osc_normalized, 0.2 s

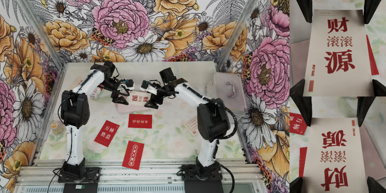R 371 -45 137, 12 69 -72, 98 -21 -4, 95. L 392 67 131, -17 -69 -71, -98 19 5, 89. Camera -150 -13 966, 54 -1 -84, -2 -100 0

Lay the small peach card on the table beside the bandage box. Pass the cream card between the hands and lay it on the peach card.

[-0.020, -0.068, 0.038, 0.000, 0.000, -0.020, -1.00, 0.000, 0.000, 0.000, 0.000, 0.000, 0.000, -0.81]
